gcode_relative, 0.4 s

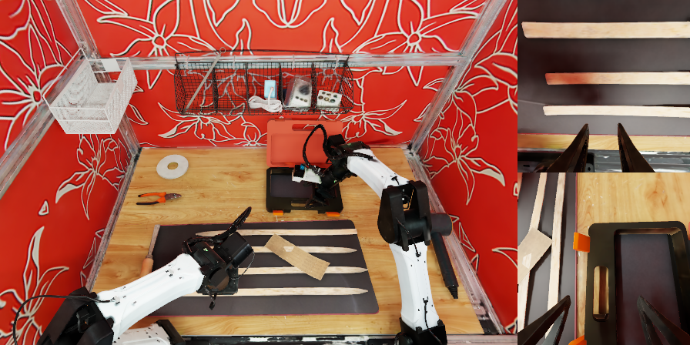R 457 -92 71, 0 55 -84, 100 -7 -4, 84. L 160 179 65, 19 3 -98, 1 -100 -2, 37. Camera -124 69 875, 65 0 -76, -1 -100 -1

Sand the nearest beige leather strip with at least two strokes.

T1 G91 G1 X0.2 Y0.5 Z-1.0 A0.1 B0.2 C-0.2 S84.0
T2 G91 G1 X0.0 Y0.0 Z0.0 A0.0 B0.0 C0.0 S37.0
